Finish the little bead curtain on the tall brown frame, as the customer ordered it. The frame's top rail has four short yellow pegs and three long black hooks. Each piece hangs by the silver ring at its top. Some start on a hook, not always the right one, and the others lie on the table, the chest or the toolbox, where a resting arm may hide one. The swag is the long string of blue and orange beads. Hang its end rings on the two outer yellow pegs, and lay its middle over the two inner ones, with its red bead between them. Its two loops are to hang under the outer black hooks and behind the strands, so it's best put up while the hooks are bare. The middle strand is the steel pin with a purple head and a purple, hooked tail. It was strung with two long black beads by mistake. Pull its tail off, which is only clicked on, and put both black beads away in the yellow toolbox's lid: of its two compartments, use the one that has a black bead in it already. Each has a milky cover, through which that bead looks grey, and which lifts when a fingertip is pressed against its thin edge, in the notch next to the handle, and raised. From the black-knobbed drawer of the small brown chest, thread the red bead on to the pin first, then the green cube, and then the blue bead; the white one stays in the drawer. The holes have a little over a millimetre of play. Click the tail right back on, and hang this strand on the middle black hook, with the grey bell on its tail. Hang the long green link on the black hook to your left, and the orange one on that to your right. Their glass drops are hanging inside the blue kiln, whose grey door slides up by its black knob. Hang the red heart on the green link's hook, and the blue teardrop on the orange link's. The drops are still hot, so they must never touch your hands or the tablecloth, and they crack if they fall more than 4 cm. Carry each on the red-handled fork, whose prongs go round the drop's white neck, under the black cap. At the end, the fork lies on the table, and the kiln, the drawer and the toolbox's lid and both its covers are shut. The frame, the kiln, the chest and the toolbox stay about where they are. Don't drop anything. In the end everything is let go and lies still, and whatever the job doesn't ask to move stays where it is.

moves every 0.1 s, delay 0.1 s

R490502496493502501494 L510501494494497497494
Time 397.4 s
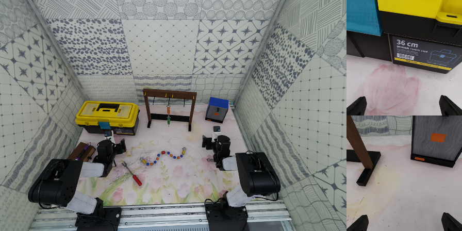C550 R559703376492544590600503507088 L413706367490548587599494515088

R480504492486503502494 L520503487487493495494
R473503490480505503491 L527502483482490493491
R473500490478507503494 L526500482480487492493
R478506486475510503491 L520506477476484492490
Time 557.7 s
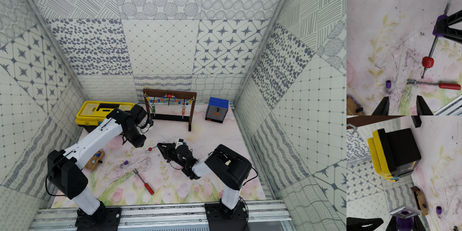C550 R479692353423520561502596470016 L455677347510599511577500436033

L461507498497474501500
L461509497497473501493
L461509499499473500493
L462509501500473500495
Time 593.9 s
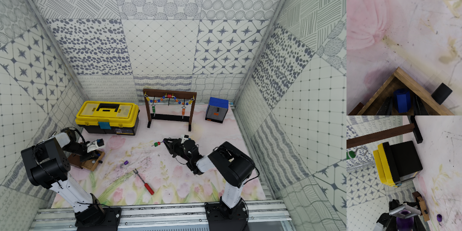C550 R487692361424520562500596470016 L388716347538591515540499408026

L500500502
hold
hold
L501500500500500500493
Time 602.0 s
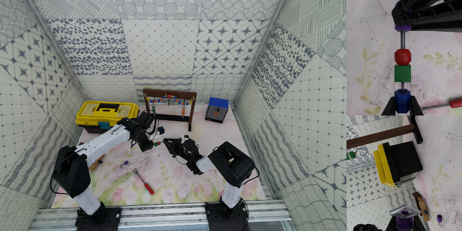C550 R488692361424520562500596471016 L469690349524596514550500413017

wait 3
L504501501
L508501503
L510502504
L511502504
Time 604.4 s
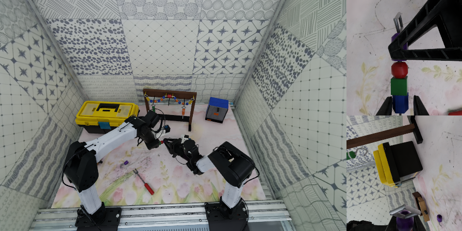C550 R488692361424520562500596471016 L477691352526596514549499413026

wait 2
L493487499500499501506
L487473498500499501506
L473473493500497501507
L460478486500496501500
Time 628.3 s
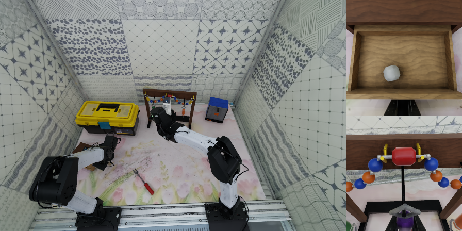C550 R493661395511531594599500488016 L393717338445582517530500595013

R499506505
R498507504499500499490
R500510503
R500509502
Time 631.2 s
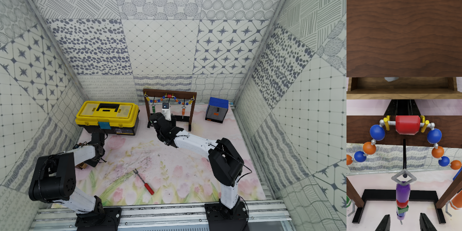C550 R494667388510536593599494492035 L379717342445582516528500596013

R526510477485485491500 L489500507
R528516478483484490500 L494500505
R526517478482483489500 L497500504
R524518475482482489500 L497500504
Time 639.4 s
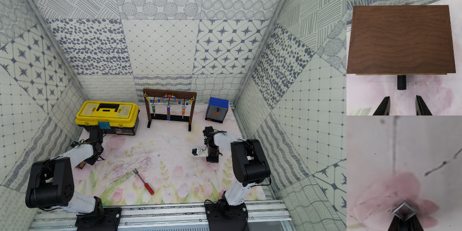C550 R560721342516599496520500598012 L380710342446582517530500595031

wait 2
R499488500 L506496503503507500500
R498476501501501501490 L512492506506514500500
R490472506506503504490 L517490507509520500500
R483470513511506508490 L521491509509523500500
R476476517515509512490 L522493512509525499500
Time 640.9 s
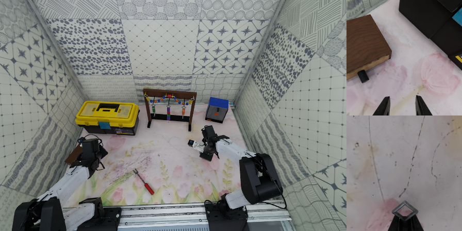C550 R546712350494596526543479588012 L394700347467570564575479562031

R462481532524514521490 L526487515513528500500
R462479532525514521490 L526486515514528500500
R462477534525514521490 L527485516515528500500
R463475535526515521490 L528485515515529501500
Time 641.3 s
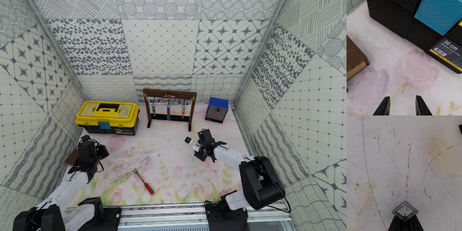C550 R537712354485589542556473578012 L399697350483563576587473541031

R465473536527515521490 L529484515516529501500
R467472536527516521490 L529483514516529501500
R468472536527516522490 L529484513516529501500
R468473535527516522490 L529486512516529501500
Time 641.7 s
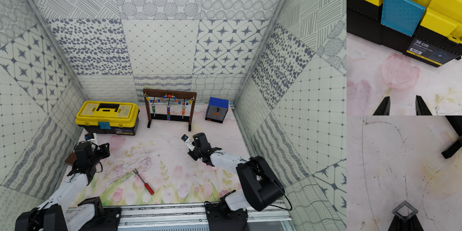C550 R528710359478577559569469566012 L405693354501554584594470517031

R468472534527516522490 L530489511516529501500
R468469534527516522490 L531489510516529500500
R469466534528516523490 L531487510517529500500
R470465533529516524490 L530486509518529501500
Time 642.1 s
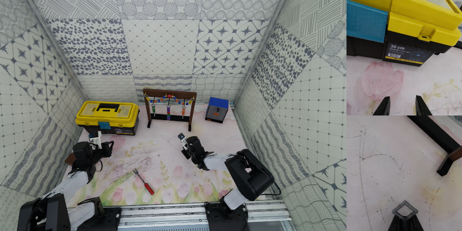C550 R519710365476563574580469552012 L412692357522545587595470492031

R471464530529516524490 L530485508518528501500
R472463528528516525490 L529485507518528501500
R472459528529517526490 L528483508519528501500
R472455530530517527490 L529482509520528501500
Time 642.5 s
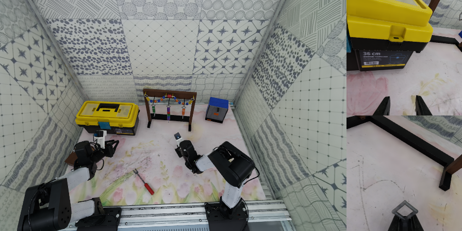C550 R511710370479547586588471537012 L419693359541537583590470468031

R471452531531516527490 L530481509521528501500
R472453529531516528490 L530482507521529501500
R473455526530516528490 L531483506521529500500
R476457524527514526490 L530484505521529500500
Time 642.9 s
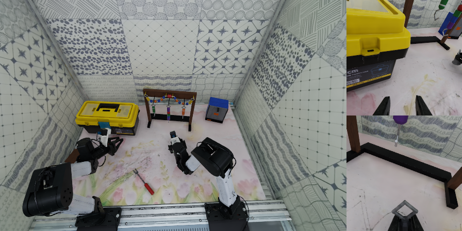C550 R502707378485525596596479520012 L425691363559528576581475447031

R480460522525513524490 L531486503520529500500
R489464515519509520490 L525487499516523500500
R494470514514507516490 L522489497515521500500
R497476512510504512490 L520492496513520500500
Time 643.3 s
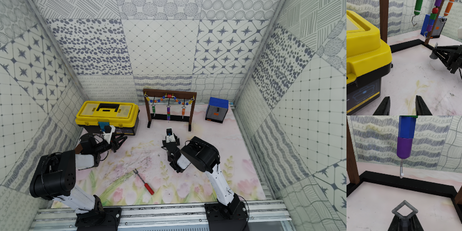C550 R496702385493507599599490508012 L431689366573519566568483429031

R496479515509503511490 L519495497512519500500
R497484513507502509490 L517496497510517500500
R498487508506501508490 L516497495510516500500
R500487505506501508490 L515498495509515500500
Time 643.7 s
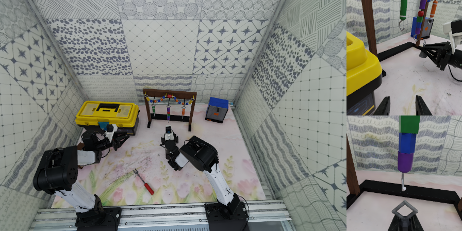C550 R494699388494503600600494506012 L435688367581514557559490420031

R499488503505500507490 L515500495508516499500
R498488503505500507490 L515500496508516499500
R498488503505500507490 L515501495507515499500
R498488503505500508490 L512501494505512499500
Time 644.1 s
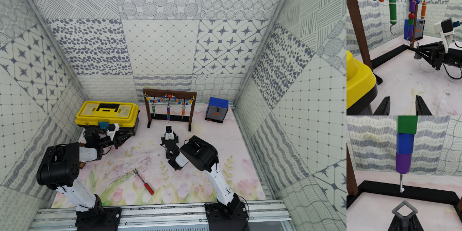C550 R494699388495503600600494505012 L437687369586511550551496414031

R498488502505500507490 L509502492503509499500
R499491501504500506490 L506503492502508499500
R500494500503500504490 L505504493501507499500
R500497500 L505503494501506499500
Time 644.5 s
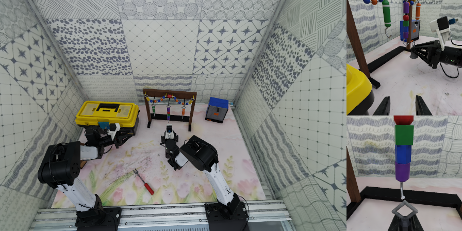C550 R494696389495499600600499505012 L439686368588511547547498412031

L505503494501506498500
L504503495501505499500
L503502496501503499500
L502498498
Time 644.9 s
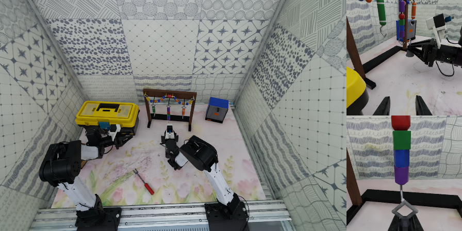C550 R494696389495498600600501505012 L440688367590510543543497410031

L501498500
hold
hold
hold
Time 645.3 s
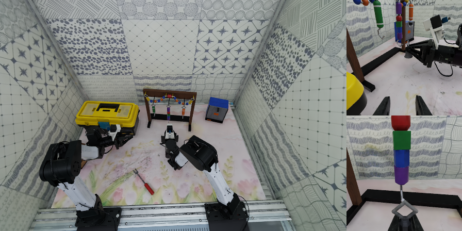C550 R494696389495498600600501505012 L440687367590509542542500409031

hold
hold
R500502503
R500503506
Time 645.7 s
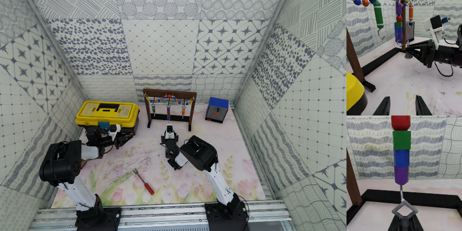C550 R494696389495498600600501505012 L440687367590509542542500409031

R500503507500501500490
R500504507
R499503507500501500490
R498503507
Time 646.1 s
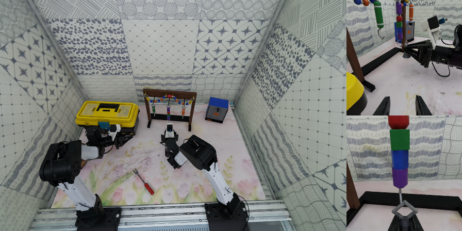C550 R494696391496497600600502504012 L440687367590509542542499409031

R498503507500501500490
R499503507
R499504507500501500490
R499504507
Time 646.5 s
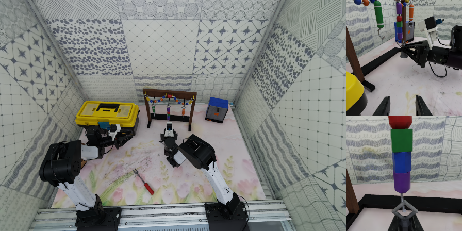C550 R493696394497495600600503503012 L440687367590509542542499409031

R499504505
R500503502
R500504502
R499506504
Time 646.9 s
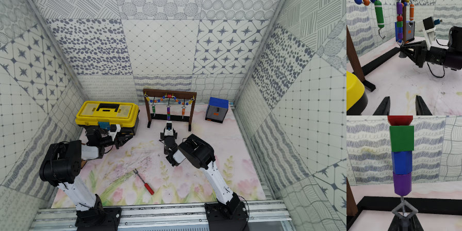C550 R493696395498495600600504502012 L440687367590509542543499410031

R499508506499501499490
R499510506
R500510503
R500509501
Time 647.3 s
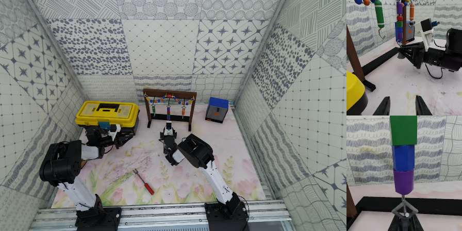C550 R493698397498495600600504502012 L440687367590509542543499410031

R501506500
R500504500
hold
hold
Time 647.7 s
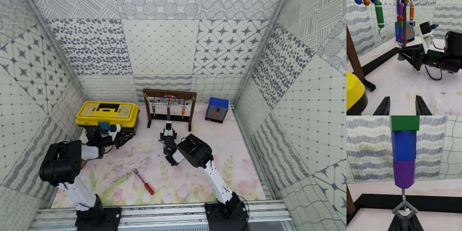C550 R493699397498495600600503502012 L440687367590509542543499410031

hold
R501501500500500499514
R500501500500500499511
R500500500500500499509
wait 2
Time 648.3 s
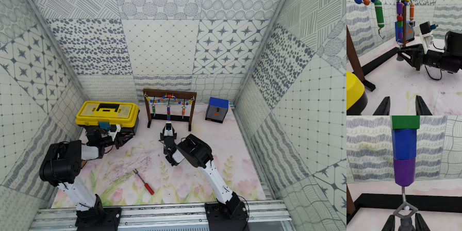C550 R493700397498496600600503502023 L440687367590509542543499410031

hold
R499501485499500499507
R498502470498500499507
R499502471
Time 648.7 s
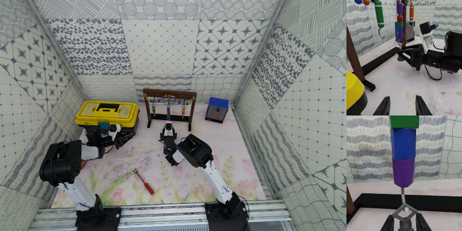C550 R493701396499496600600502501027 L440687367590509542543499410031

R510493474498501500500
R523480481500503503500
R538475486500504504500
R544472491500505505500
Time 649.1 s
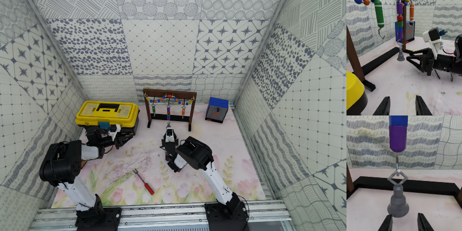C550 R497705388499502600600497501029 L440687367590509542543499410031

R543474496500505506500
R541477496499504505500
R539481495498502504500
R536486495497501503500
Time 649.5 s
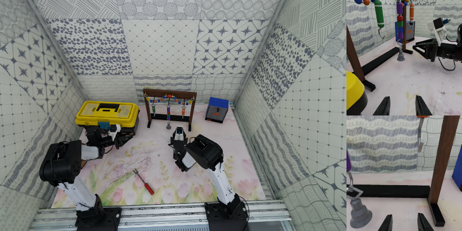C550 R512699387507504600600499493029 L440687367590509542543499410031

R537487496496501503500
R536488497496501503500
R533489497496500503500
R534489500495500503505
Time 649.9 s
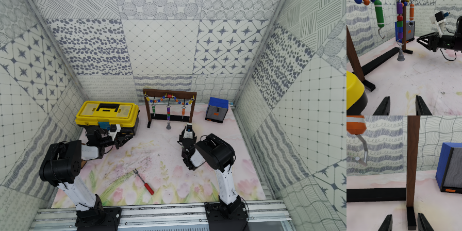C550 R526696387513507599599500487029 L440687367590509542543499410031

R535490503494500502505
R531492503494500502500
R531493505494500502500
R530496507493499502500
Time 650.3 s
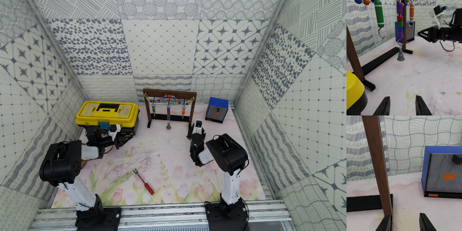C550 R539691390517510598598501483034 L440687367590509542543499410031

R529496508493499501500
R530493511494499502500
R527490516495499502500
R525487518496499503500
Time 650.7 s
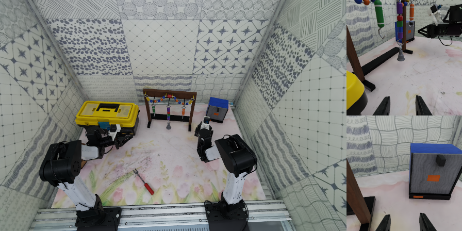C550 R552692394521517596598499479034 L440687367590509542543499410031

R526485519497500503500
R526485518496499503500
R524486517496499502500
R515487511497499502500
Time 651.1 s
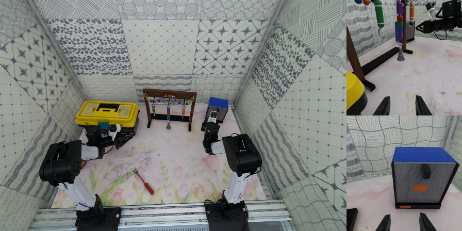C550 R563690401525521595597499475034 L440687367590509542543499410031

R510488509498498502500
R508489507498498502500
R509486508
R510486507500499502500
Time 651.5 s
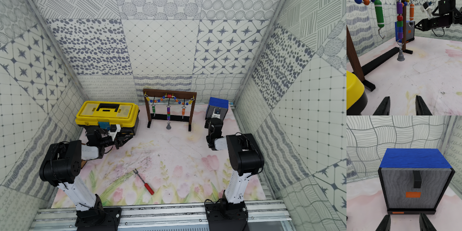C550 R568689405525525594597499474034 L440687367590509542543499410031

R507487506
R504488505500499501500
R504489505
R504489505
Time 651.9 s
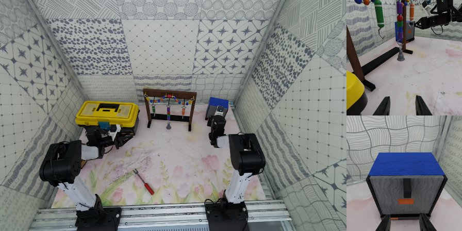C550 R572687407526526593596499473034 L440687367590509542543499410031

R505490504500499501500
R503492504
R500493502
R498494501
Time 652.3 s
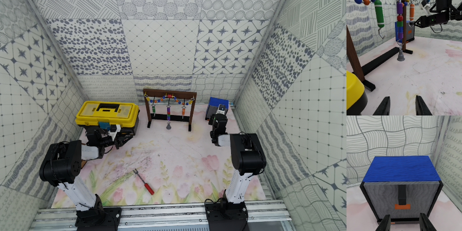C550 R574686409527526593596499472034 L440687367590509542543499410031

R497495501
R497494501
R498494501
R498493500
